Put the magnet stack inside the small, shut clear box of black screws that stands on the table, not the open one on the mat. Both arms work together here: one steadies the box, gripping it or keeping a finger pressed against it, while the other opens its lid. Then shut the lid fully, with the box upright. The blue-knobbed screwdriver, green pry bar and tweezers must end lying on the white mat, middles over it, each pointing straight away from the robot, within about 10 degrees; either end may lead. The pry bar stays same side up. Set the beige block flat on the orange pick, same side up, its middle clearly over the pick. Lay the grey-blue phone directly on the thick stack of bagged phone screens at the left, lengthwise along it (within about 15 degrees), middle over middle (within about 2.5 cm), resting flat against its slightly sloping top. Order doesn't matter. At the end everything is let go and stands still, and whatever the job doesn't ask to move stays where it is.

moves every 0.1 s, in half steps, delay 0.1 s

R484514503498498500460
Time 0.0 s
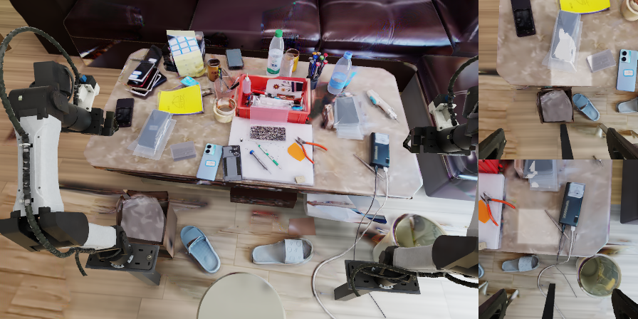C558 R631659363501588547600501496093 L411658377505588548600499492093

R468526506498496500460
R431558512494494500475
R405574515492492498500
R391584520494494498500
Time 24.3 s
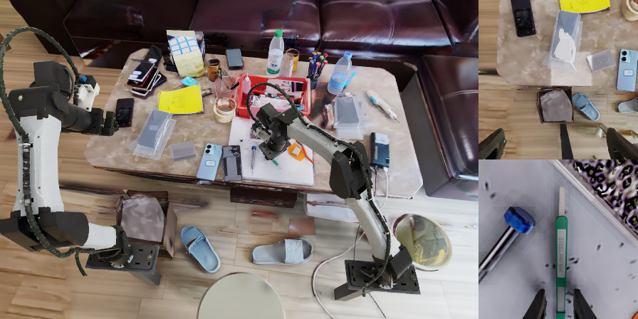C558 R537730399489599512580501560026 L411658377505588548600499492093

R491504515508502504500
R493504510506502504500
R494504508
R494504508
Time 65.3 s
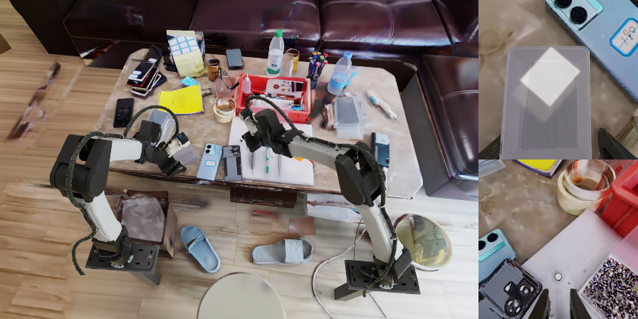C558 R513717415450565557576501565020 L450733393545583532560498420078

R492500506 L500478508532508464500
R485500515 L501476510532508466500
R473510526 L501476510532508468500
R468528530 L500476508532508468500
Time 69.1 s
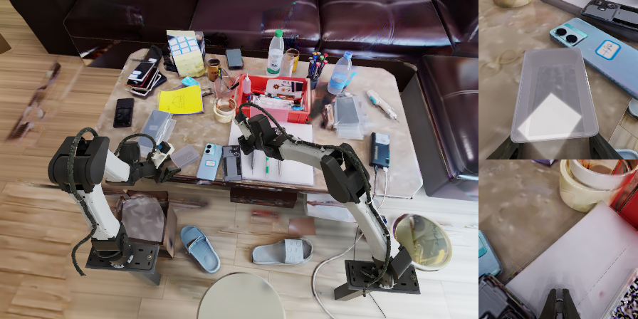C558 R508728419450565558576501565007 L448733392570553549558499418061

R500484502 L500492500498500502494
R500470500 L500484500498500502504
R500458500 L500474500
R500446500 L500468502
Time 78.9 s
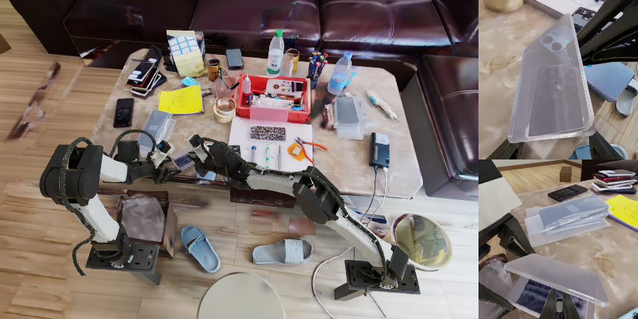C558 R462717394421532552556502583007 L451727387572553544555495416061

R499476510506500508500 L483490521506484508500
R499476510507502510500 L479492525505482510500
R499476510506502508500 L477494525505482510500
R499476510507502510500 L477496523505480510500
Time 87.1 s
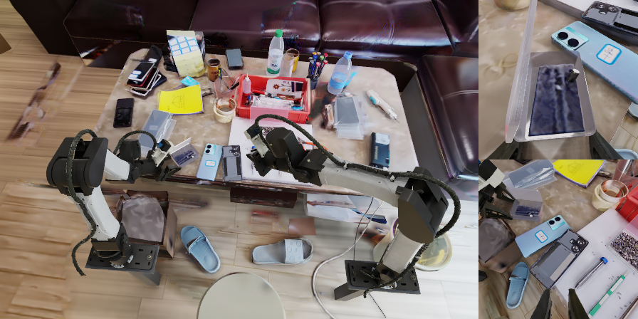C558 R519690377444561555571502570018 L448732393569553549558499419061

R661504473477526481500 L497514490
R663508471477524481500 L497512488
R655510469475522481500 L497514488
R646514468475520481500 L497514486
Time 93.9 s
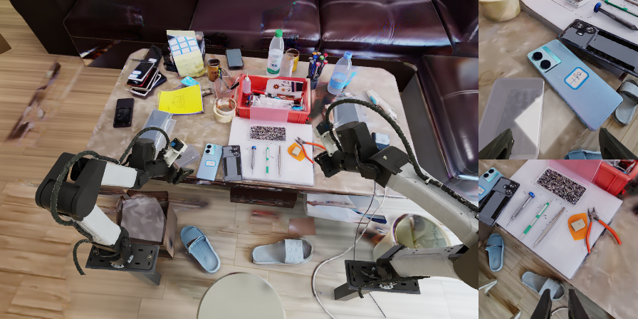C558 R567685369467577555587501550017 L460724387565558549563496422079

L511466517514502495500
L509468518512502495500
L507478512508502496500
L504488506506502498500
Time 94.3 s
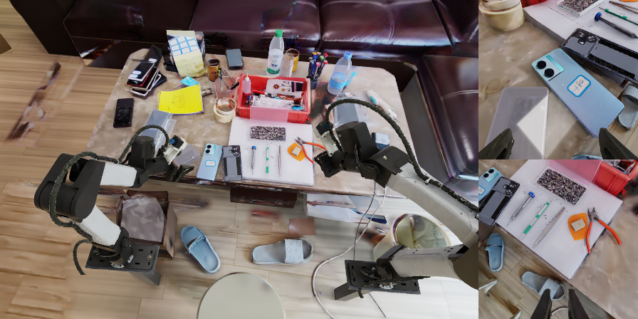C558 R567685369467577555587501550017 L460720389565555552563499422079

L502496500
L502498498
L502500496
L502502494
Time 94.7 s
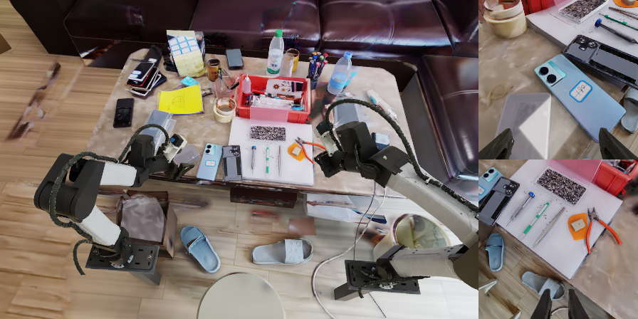C558 R567685369467577555587501550017 L461719390566553553563500422079

L500504496
L500504496
L500506496
L500506496
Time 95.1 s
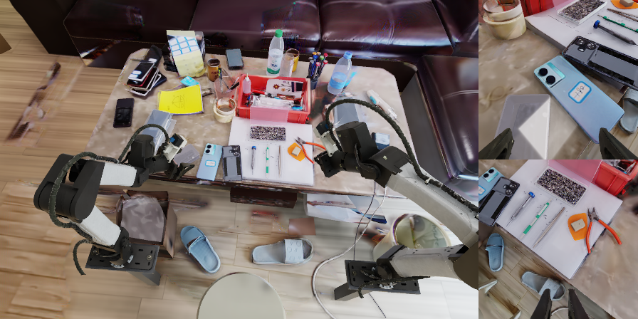C558 R567685369467577555587501550017 L461719390566553553562500422079

L498506496
L498506496
L498506498496500502507
L496506502494500504507
L492508506491500511500
L489508513487500515500
L487506521485500519500
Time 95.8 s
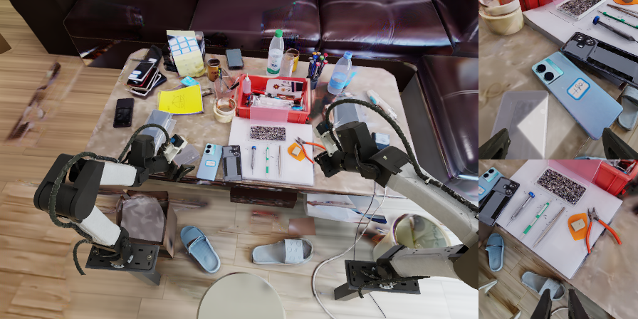C558 R567685369467577555587501550017 L461719389566555551562499421086

L483510521483500523500
L479520517479498527500
L475530513476498529500
L471536512474498530500
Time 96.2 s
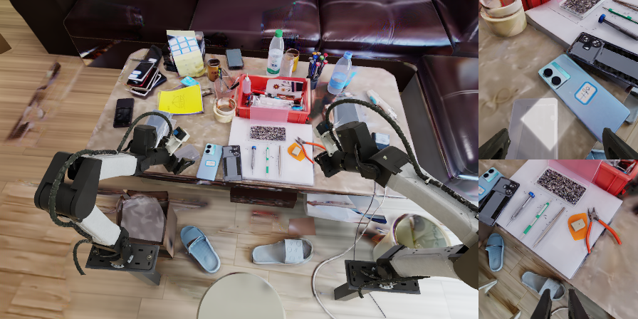C558 R567685369467577555587501550017 L461717394562562548560501420086

L468536510474498532500
L467536512472498534500
L465536512470498536500
L468546508470498536500
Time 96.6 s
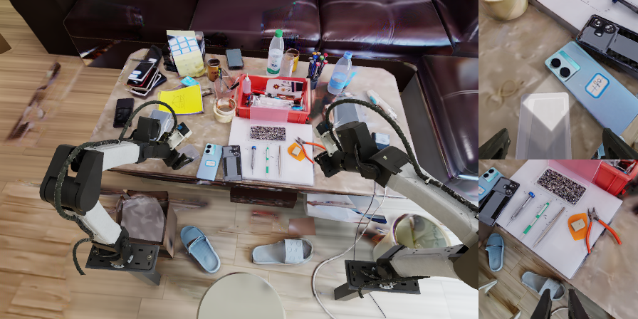C558 R567685369467577555587501550017 L459719397554573541560501420086

L470558498470498534500
L475568487475498527500
L479568487479498521500
L485556491487500515500
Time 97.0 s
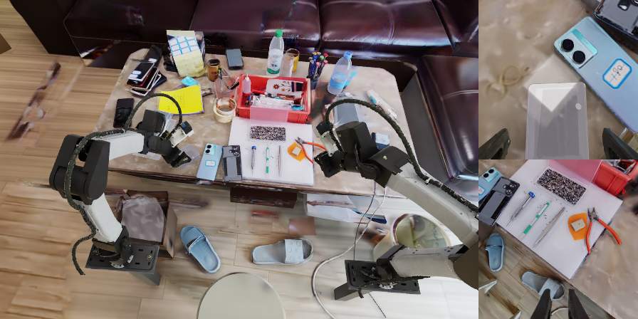C558 R567685369467577555587501550017 L455725399545583534561500421086

L490546495493500510500
L492534496494500508500
L494528498496500508500
L494526496496500506500
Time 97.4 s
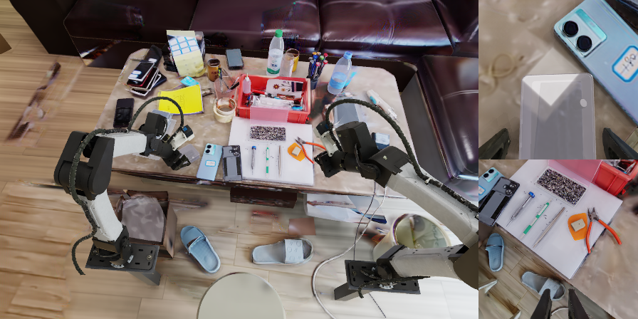C558 R567685369467577555587501550017 L455729398542585532561499421086

L494524494496500506500
L494522492496500506500
L494522492494500506500
L494520492494500506500
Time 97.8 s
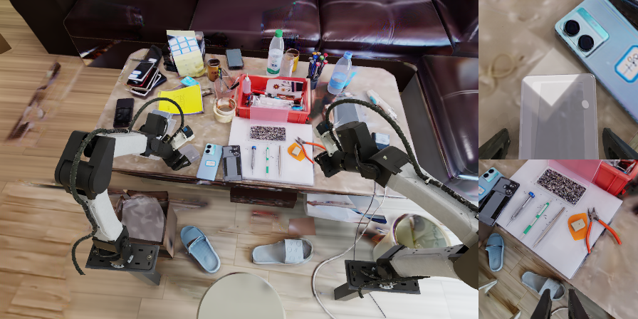C558 R567685369467577555587501550017 L455730399542585532561500421086

L494520492494500506500
L494518494494500506500
L496512494
L498506496
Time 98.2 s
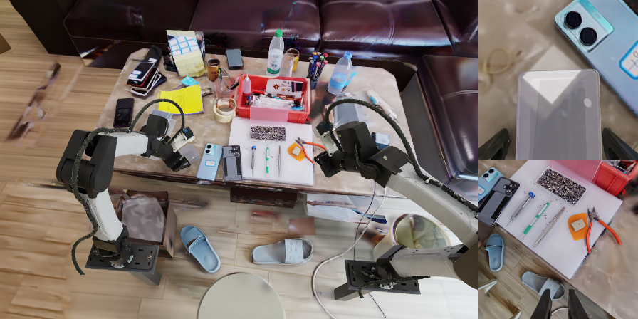C558 R567685369467577555587501550017 L454732398540586531561500421086

hold
hold
hold
hold
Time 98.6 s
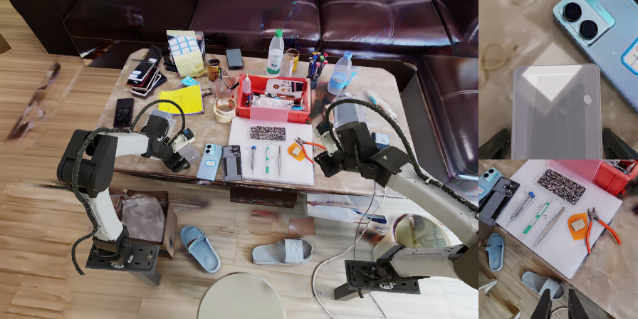C558 R567685369467577555587501550017 L454733397539587530561499421086

L502496504
L502496504
L502496504
L500496504
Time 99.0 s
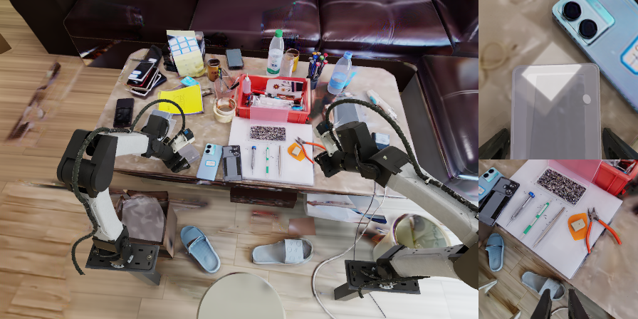C558 R567685369467577555587501550017 L454733397539587529561499421086

hold
hold
hold
hold
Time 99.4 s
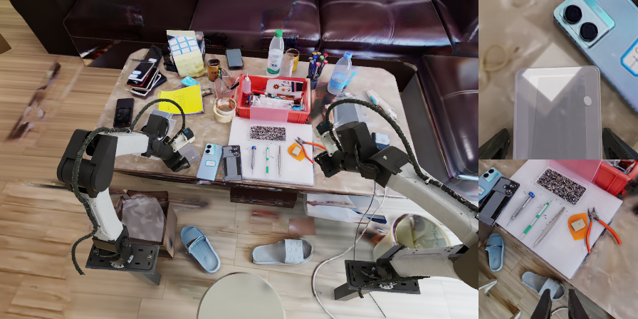C558 R567685369467577555587501550017 L454732398539587530561500421086

hold
L500500500500500498495
L500500500500500498495
L502500500500500500492
L502500498500500500492
L502500500500500500492
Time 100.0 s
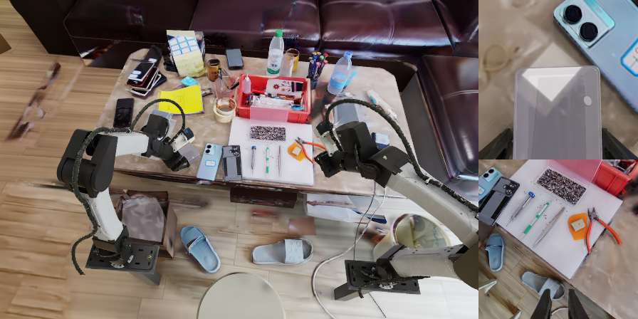C558 R567685369467577555587501550017 L454732398539587530561500421077

L500500500500500498492
L500500500500500500492
L500500500500500500492
L502500498500500500492
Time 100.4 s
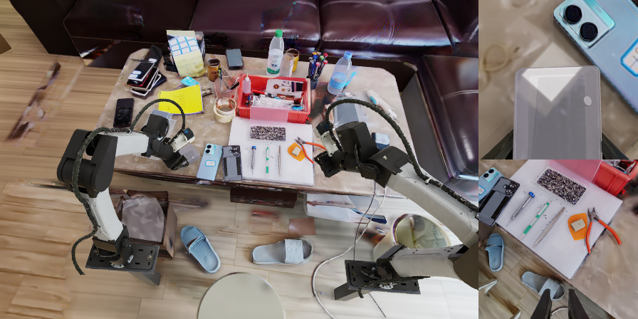C558 R567685369467577555587501550017 L454732398539587530561500421066

L500500500500500500492
L500500500500500500492
L500500500500500500495
L500500500500500500495
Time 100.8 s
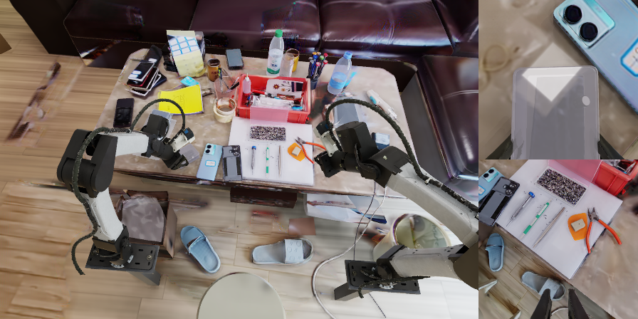C558 R567685369467577555587501550017 L454732398539587530561500421062

L500496500500502500506
L498492502500504500500
L496486508500514500500
L495482512500524500500
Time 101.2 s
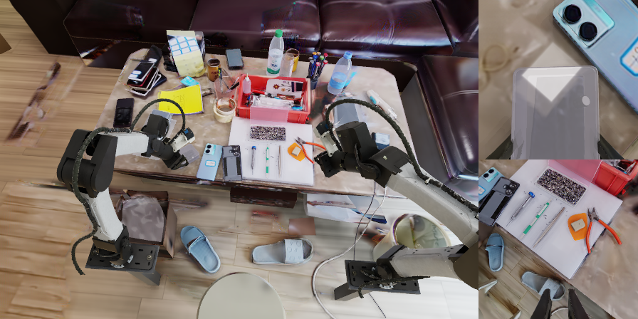C558 R567685369467577555587501550017 L454732398539587529560500420062

L493482524502540498500
L486488529502552498500
L487498523500556500500
L491504513498554500500
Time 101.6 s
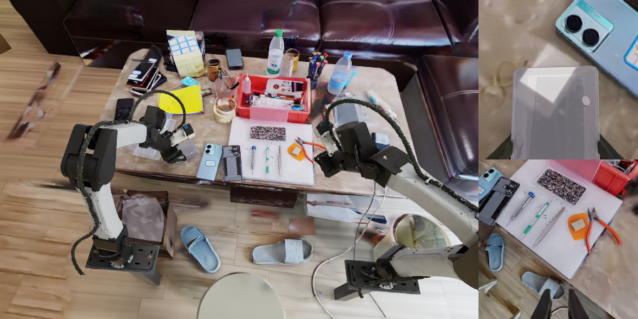C558 R567685369467577555587501550017 L452730403543587523546501411062

L498508496498542498500
L499510488496528496500
L501508486496516496500
L502504492498510494500
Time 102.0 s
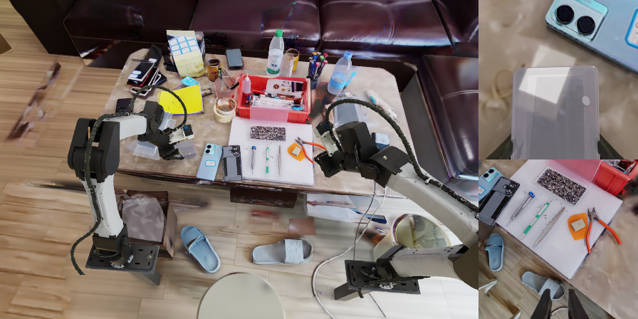C558 R567685369467577555587501550017 L451732405546588514528501404062

L500502494498506496500
L500502494
L498502494
L498502494
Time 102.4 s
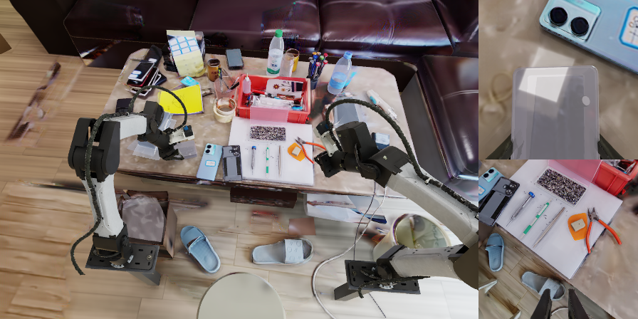C558 R567685369467577555587501550017 L451732405547587514526501403062

L498502494
L498502496
L498502496
hold
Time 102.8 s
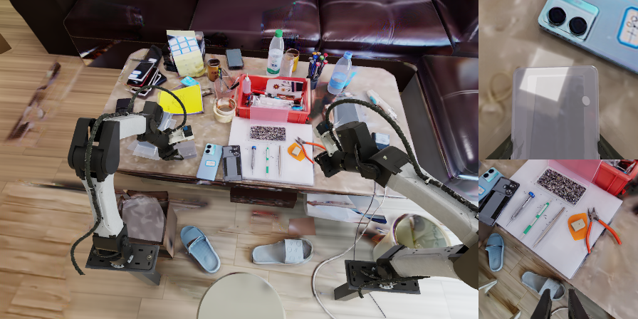C558 R567685369467577555587501550017 L451732405548587513525500403062

hold
hold
hold
hold
L500502500500500500523
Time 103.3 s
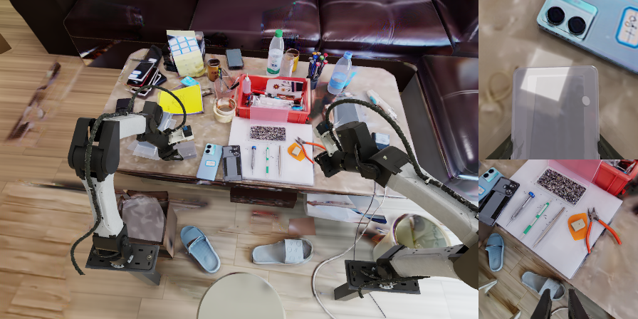C558 R567685369467577555587501550017 L451732404549587512525500403062

L500502500500500500523
L500500500500500500514
hold
hold
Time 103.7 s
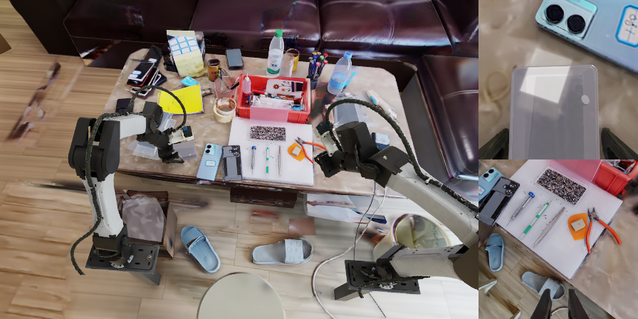C558 R567685369467577555587501550017 L451733404548587512525499403083

hold
L500482502
L500466502
L506430498502498500500
L510398495
L525394487502474500500
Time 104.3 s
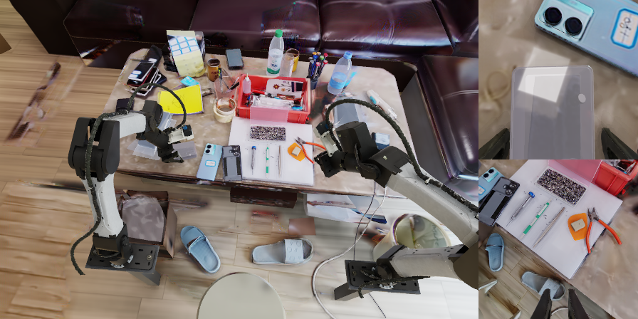C558 R567685369467577555587501550017 L451730404548587510525497403083

L541404480502452502500
L554432467496434504500
L560460461492422504500
L554474471494414504500
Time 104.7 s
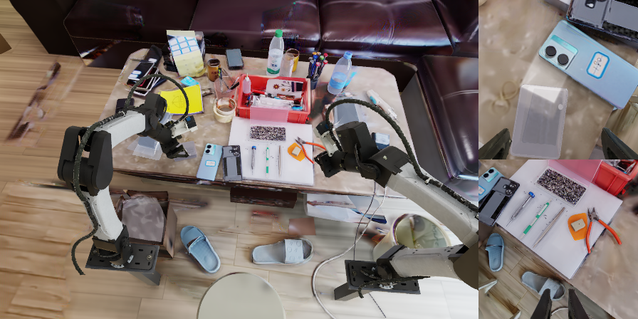C558 R567685369467577555587501550017 L458717399545587518541497409083

L549480479498408504500
L547484487502404504500
L545488489504402504500
L542494492506406502500
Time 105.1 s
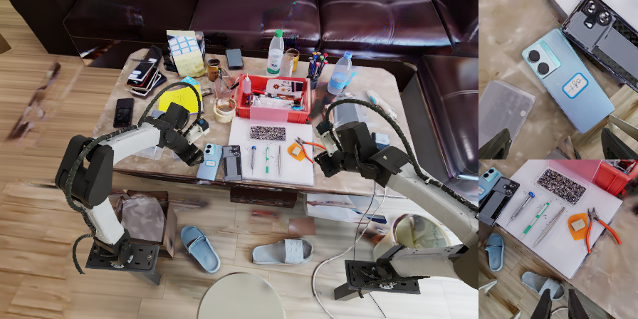C558 R567685369467577555587501550017 L469716392532591526571495429083

L536498492508408502500
L526502497508418502500
L518504501508428502500
L509502510508444502500
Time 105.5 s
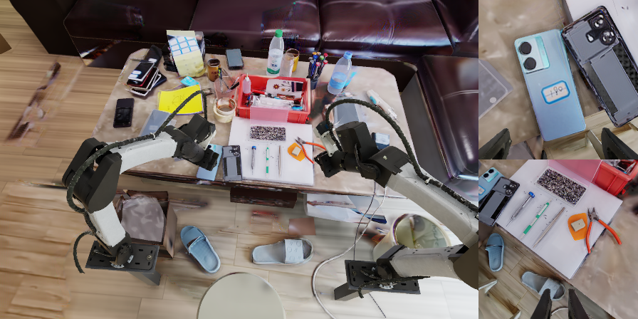C558 R567685369467577555587501550017 L478718387519592534591497458083

L505494512510458501500
L499488514510470503500
L497488514510480503500
L497488514510486503500
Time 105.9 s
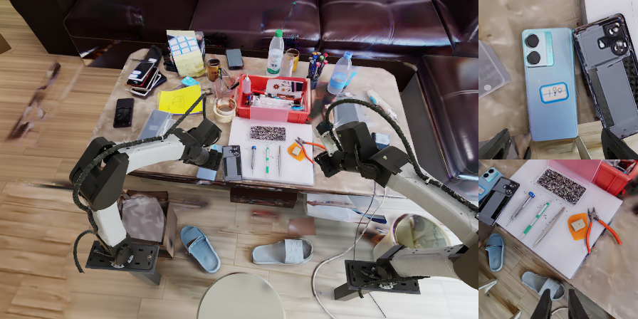C558 R567685369467577555587501550017 L479719387512592537597497475083

L497490512508490504500
L497490512508492504500
L499490512508494504500
L499492510508496504500
